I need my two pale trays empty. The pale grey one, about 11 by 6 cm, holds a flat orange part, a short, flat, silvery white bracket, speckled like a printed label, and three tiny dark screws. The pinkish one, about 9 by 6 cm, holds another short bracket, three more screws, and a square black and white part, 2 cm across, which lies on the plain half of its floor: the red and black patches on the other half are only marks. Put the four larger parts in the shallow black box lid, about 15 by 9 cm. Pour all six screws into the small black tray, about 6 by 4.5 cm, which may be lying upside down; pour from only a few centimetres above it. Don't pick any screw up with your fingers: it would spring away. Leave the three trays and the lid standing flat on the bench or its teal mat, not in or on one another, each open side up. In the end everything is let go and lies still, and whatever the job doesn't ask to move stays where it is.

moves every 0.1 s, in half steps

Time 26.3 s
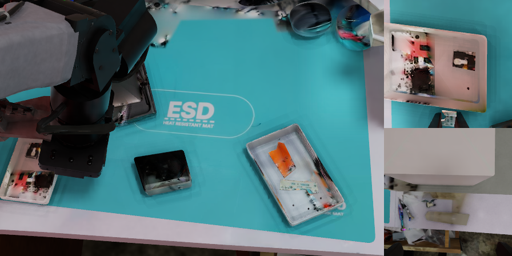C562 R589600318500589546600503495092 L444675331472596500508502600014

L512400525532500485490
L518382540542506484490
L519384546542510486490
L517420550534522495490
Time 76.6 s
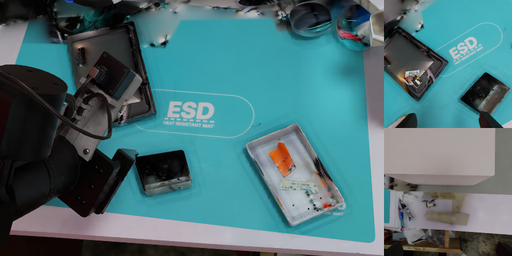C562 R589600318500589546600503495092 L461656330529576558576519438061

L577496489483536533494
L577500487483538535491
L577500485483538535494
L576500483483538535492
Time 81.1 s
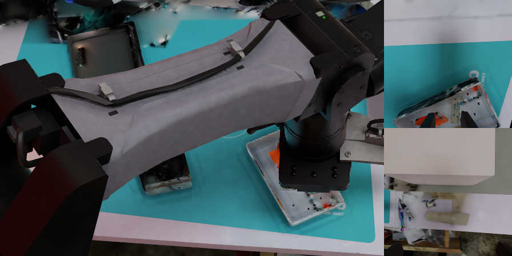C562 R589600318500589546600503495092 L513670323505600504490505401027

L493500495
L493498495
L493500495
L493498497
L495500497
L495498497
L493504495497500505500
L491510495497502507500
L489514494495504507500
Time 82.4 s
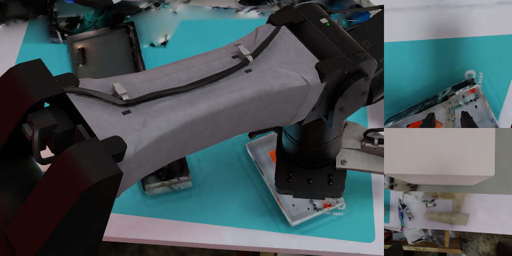C562 R589600318500589546600503495092 L512673322501600501489502401027

L498494500
L500494502
L500494502
L500494502
L500494502
L500494502
L500494502
L500494502
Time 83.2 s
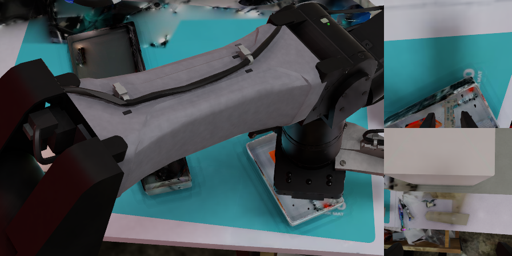C562 R589600318500589546600503495092 L511673322501600501488501401026

L502494502
L500496502
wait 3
L500504500
L498510500498500502500
L498514500
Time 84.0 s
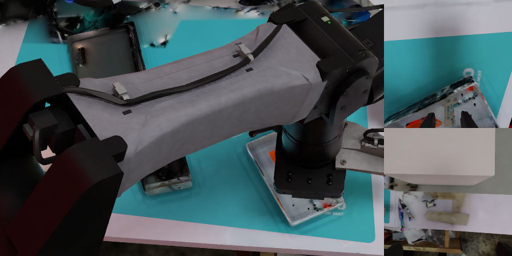C562 R589600318500589546600503495092 L511673322500600501488501401026

L496518499497500505500
L496516499
L496514499
L498512498498500502500
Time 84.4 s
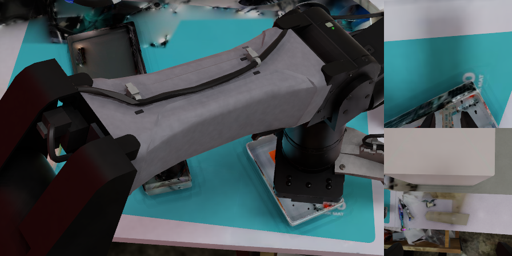C562 R589600318500589546600503495092 L511676321498600499488499401026

L496514499
L495520497497500505500
L493522497
L493526495497500505500
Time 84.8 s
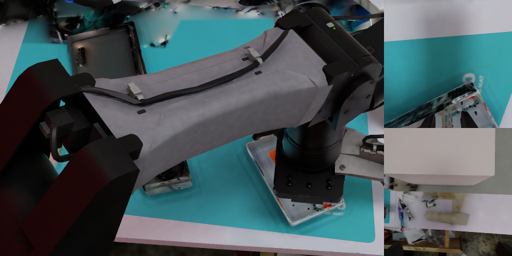C562 R589600318500589546600503495092 L511676321498600499488499401026

L500500500500500500500
hold
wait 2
L500502500500500500479
L500502500500500500479
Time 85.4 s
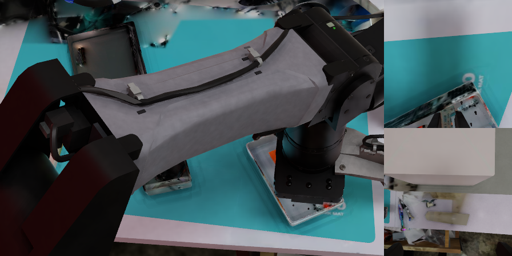C562 R589600318500589546600503495092 L511676321498600499488499401014

L500502500500500500491
L500502500500500500494
L500502500500500500494
L500502500500500500494
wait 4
L502486502503500495490
L505468503505500493490
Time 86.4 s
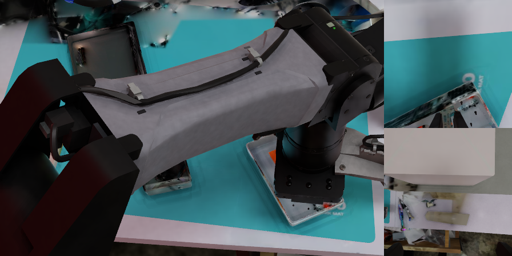C562 R589600318500589546600503495092 L511676321498600499488499401012

L511428508512500484490
L516386514519500475490
L504360528526498470490
L488350540534496467490
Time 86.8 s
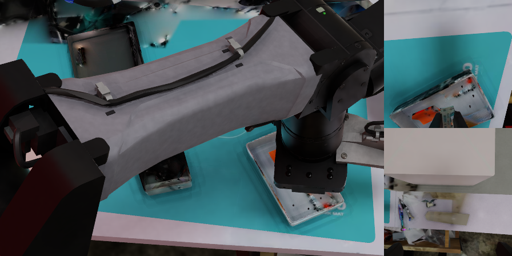C562 R589600318500589546600503495092 L512666322505600504487504401012

L459388554534492473490
L439432569533488479490
L431462579532486485490
L433470583536486487490
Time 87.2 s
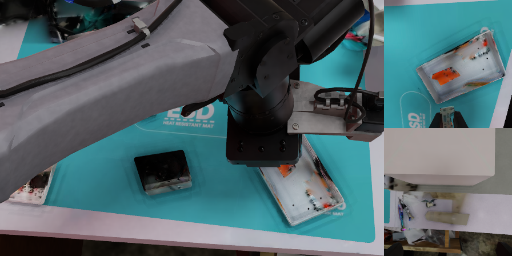C562 R589600318500589546600503495092 L501660328510599512494512401012

L437464584540488484490
L440454586542490482490
L460448575538492482490
L461450576540492484490
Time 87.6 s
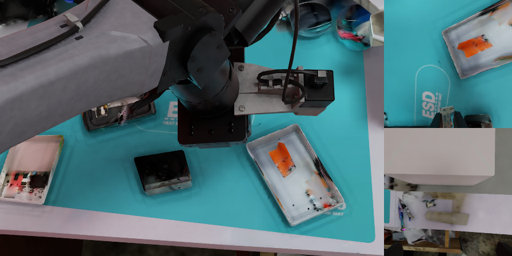C562 R589600318500589546600503495092 L490660336512597521499522402012

L454454575540492486490
L439458578540490486490
L450454572536490487490
L450450576540490486490
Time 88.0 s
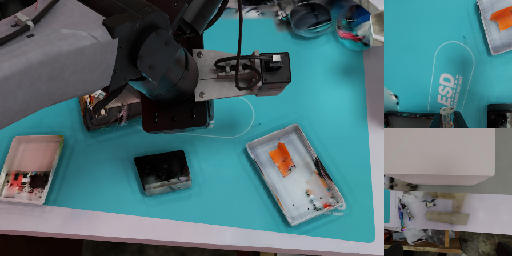C562 R589600318500589546600503495092 L481661343513595530504529405012

L450448576543490488490
L437452580543488488490
L450448572539488488490
L450448574541490488490
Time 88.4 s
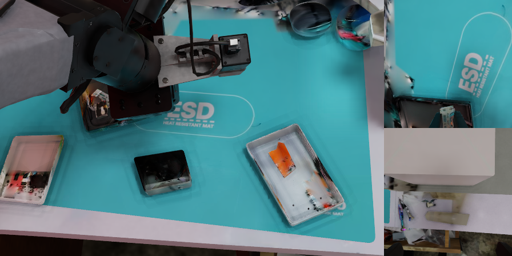C562 R589600318500589546600503495092 L472661351514591538509537408012

L448450574543490488490
L438452576543488490490
L440468571537492489490
L457476563533496489490
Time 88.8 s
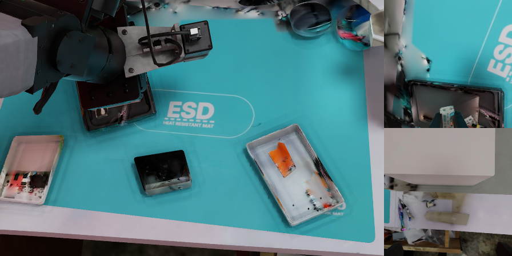C562 R589600318500589546600503495092 L461663358512588546515545412012

L477476548529500490490
L495486533523504491490
L507494523517506491490
L509502517513506492490
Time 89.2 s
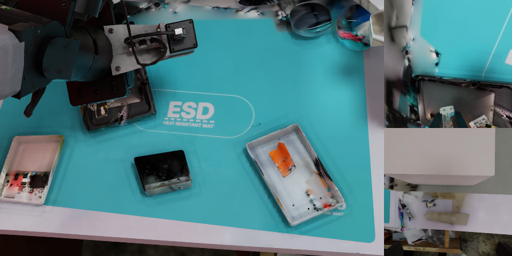C562 R589600318500589546600503495092 L459664360513586550514548414012

L504506516511504492490
L502510512509502493490
L502506512509502493490
L502502514509502493490
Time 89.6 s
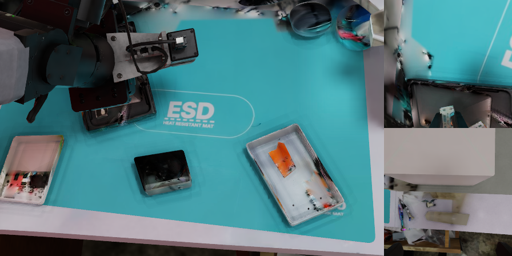C562 R589600318500589546600503495092 L459668360514586549512547413012

L502502514509502493490
L500504514509502493490
L500502512509500493490
L502498514509500495490
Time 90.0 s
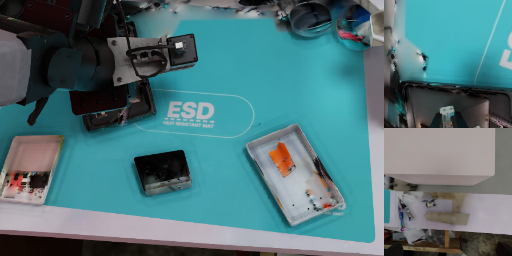C562 R589600318500589546600503495092 L459670359515587548511546412012

L502492514509500495490
L502488516511500492490
L504486516511500492490
L504486516511500492490
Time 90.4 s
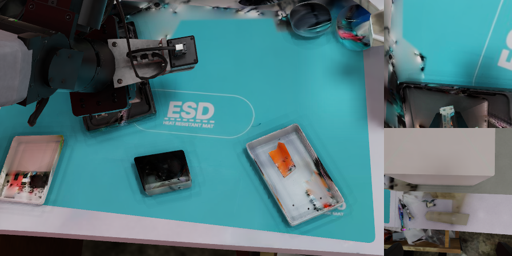C562 R589600318500589546600503495092 L459670359515587547511546412012

L502486516511498494490
L502486516511498494490
L502486516511498494490
L502486516511498494490
L502486516511498494490
L502488514509498495490
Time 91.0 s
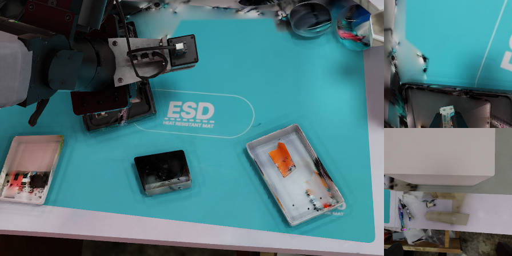C562 R589600318500589546600503495092 L459670360516586549511547413012

L500490512507498495490
L499488510507498495490
L501490506505500495490
L501492504
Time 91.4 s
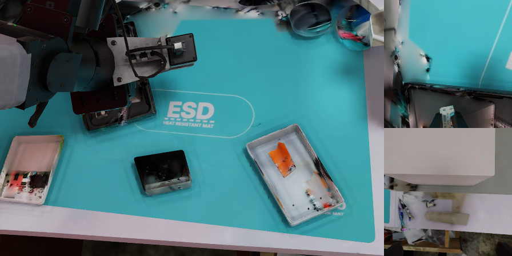C562 R589600318500589546600503495092 L459670361517585550512549413012

L503488506
L501488506
L503488504
L503488504
L503488504
L503488506
L503488504
L501490504
L501490504
L501490504
L500498502500500500490
L500506500
L500512498498500500490
L500518498496500501490
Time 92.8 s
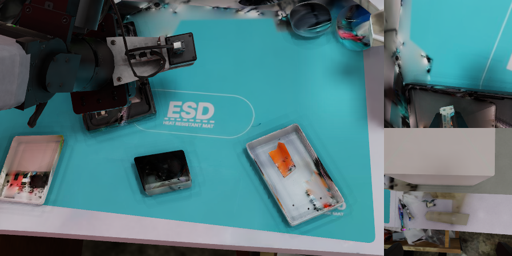C562 R589600318500589546600503495092 L459670361517585550512549414012

L499518496496500501514
L500516498496500501510
L500512498496500501508
L500510498
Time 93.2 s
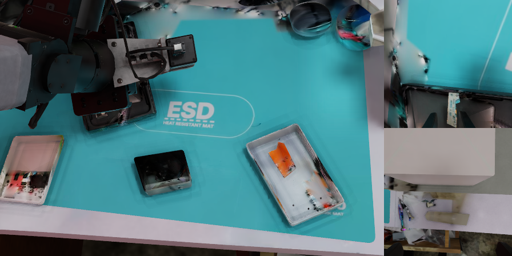C562 R589600318500589546600503495092 L459671361517585550512548413023

L500510498
L500510498
L500496500502500500500
L501478504506500497500
L503438510515498494500
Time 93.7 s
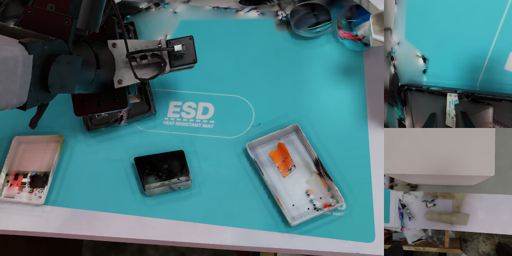C562 R589600318500589546600503495092 L459671361517585549512548413023

L506398515525498490500
L512378512528492486500
L520372509526484484500
L528410496514470484500
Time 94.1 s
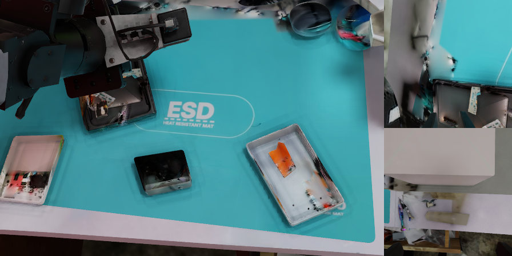C562 R589600318500589546600503495092 L460658363521578559518556419023

L534446485500460484500
L539466476491452483500
L535466477489446483500
L530468482489440483500
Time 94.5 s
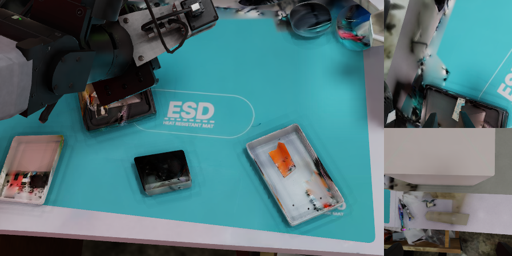C562 R589600318500589546600503495092 L468656359517580558536549421023

L527474480488438484500
L527484476484438484500
L524494472482438486500
L522498471480438487500
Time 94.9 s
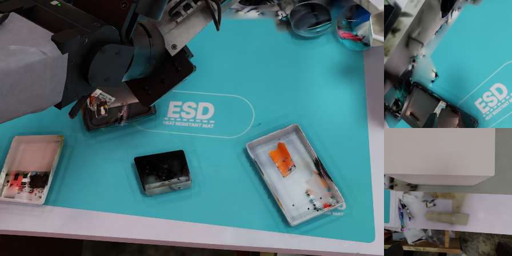C562 R589600318500589546600503495092 L475654355512583554559538429023

L522498469482438488500
L522494471482438488504
L524494468482438488500
L524494468482440488500
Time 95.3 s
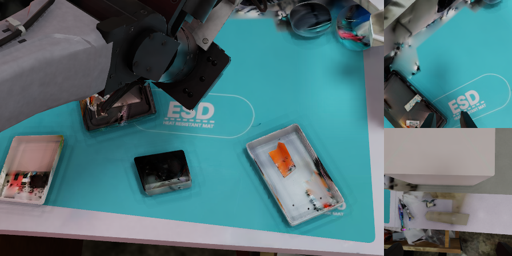C562 R589600318500589546600503495092 L481655352506588548578525443025

L521496465482440490500
L521496463482440490500
L521496463483440492500
L523496462483440492500
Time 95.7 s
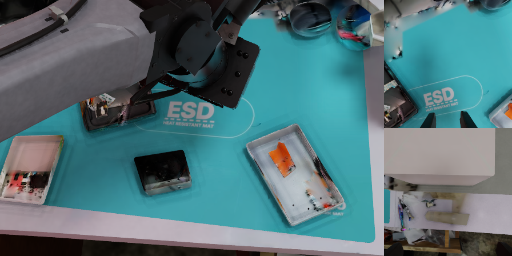C562 R589600318500589546600503495092 L487655348503592540592513463025

L523496462481442493500
L523496460480442491500
L524496458480442491500
L528498454478444489505
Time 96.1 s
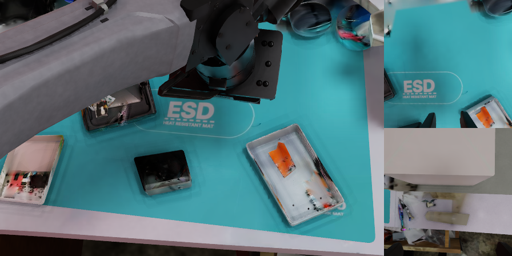C562 R589600318500589546600503495092 L493655345501594534599503487027

L531498451476446489505
L529500449476446489500
L529500449476446489500
L529500449476446489500
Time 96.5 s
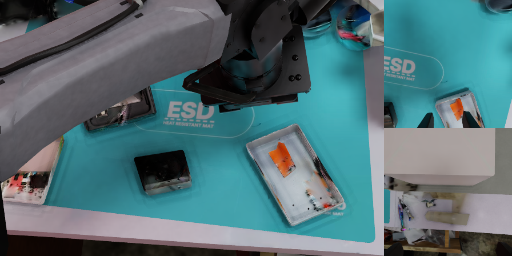C562 R589600318500589546600503495092 L499656341503597525599494512030

L531500449476446489500
L529502449476448491500
L527506450475452492500
L518522457475464498500
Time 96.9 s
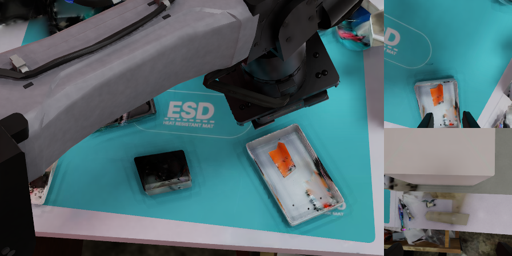C562 R589600318500589546600503495092 L505657336507598517593487535030

L509534462478474501500
L502532469482484505500
L496530474485492506500
L495526479489496506500
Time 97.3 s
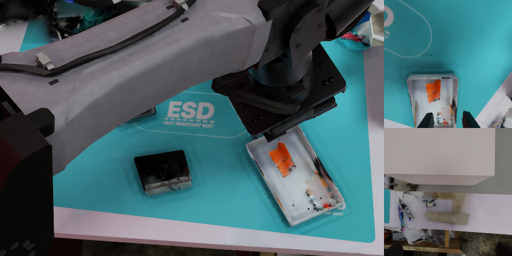C562 R589600318500589546600503495092 L507661334508599510590488543030

L493528481489498508500
L491530483491500507500
L491532483491500509500
L492526485493500509500
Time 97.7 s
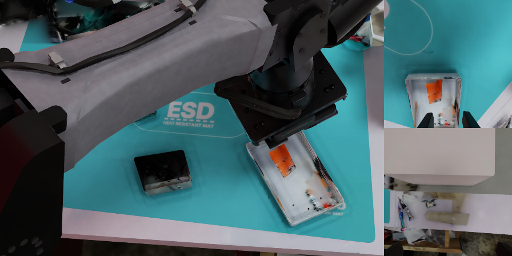C562 R589600318500589546600503495092 L507664333508599507590490543030

L490526485493502509500
L490526487493502507500
L492526487493502507500
L490524487495502509500
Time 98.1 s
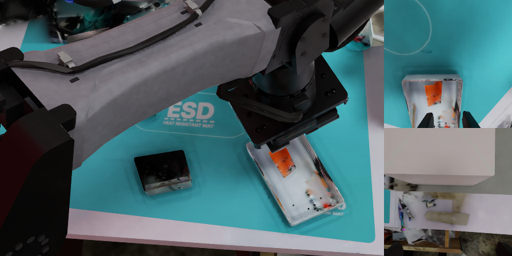C562 R589600318500589546600503495092 L508666333508600505590490543030

L488520488495502509500
L488516488495502509500
L488512488497502508500
L486512488497502508500
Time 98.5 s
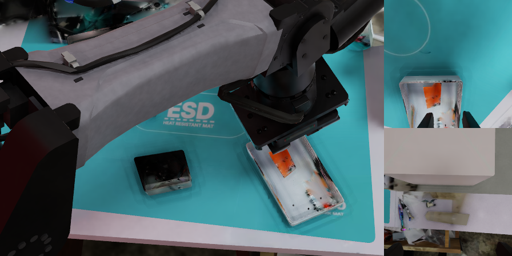C562 R589600318500589546600503495092 L508667333508600505590490543030

L486512488497502508500
L486512488497502508500
L488510490497502508500
L488508490497502508500
L488508490497502508500
L488508490497502508500
L488508490497502508500
L488508490497502508500
L488508490497502508500
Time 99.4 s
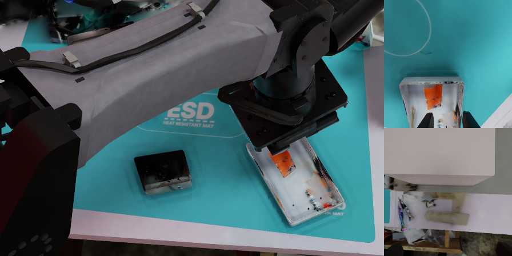C562 R589600318500589546600503495092 L508667332508600504590491543030

L489508492497502508500
L487504492497500507500
L489502496499500506500
L489498496
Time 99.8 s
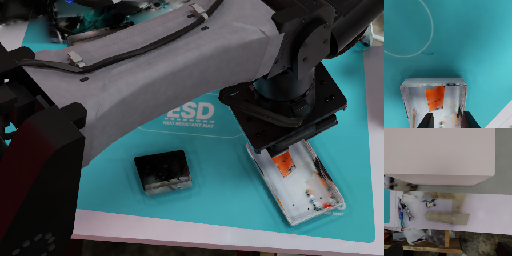C562 R589600318500589546600503495092 L507668332507600504590492543030

L491498495
L489498496
L489498496
L489498496
L489498496
L489498496
L490498497
L492498499
L492498499
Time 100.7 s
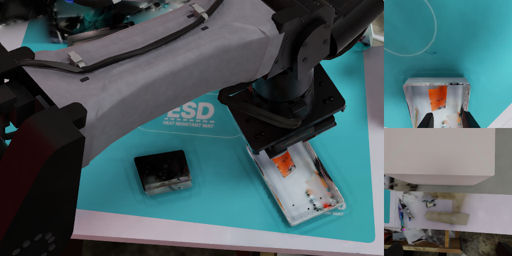C562 R589600318500589546600503495092 L507669332506600503590493543030

L492498501
L494498501
L492504499
L492510497499500506500
L492516497499500506500
L492518497497500507500
L492520497497500507500
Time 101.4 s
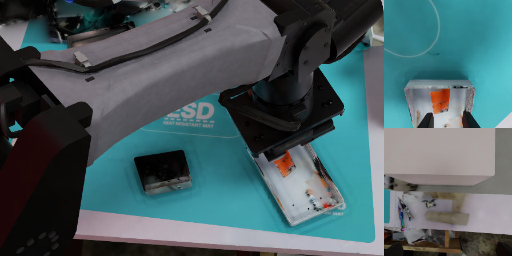C562 R589600318500589546600503495092 L506670331505600502590495543030

L493522495497500507500
L493514497
L495508497
L496504499
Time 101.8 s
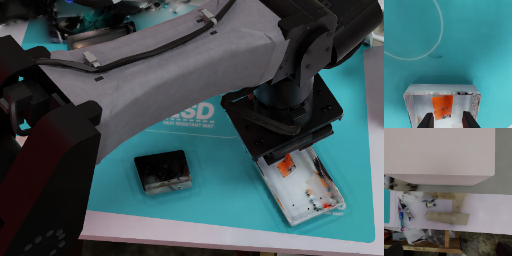C562 R589600318500589546600503495092 L506672331503600500590497543030

L496504499
L496504499
L496504499
L496504499
L496504499
L496504499
L496502499
L496502499
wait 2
L495506497
L495512497499500504500
L495514497
L498516498499500504500
L498514498
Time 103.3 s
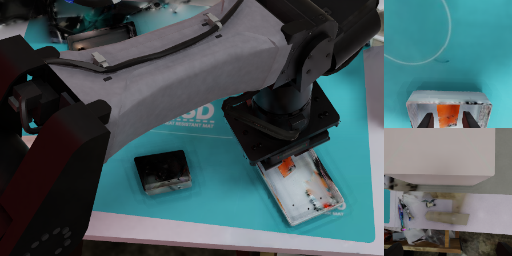C562 R589600318500589546600503495092 L505675330501600499590500543030

L500514498498500502500
L500514498498500502500
L500514498498500502500
L497518496497500505500
L497524494497500505500
L500500500500500500500
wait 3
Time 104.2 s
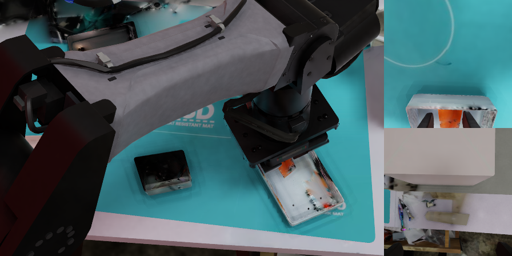C562 R589600318500589546600503495092 L504676330500600499590501543030

L500502500500500500479
L500502500500500500479
L498502498500500500488
L498502498498500500491
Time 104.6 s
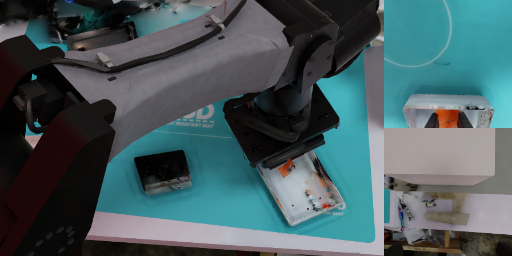C562 R589600318500589546600503495092 L505676330500600499590500543019

L498502498500500500491
L498502498500500500491
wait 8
L500486500502500498490
L502472502505500495490
L507432507510500488490
L514392512517500479490
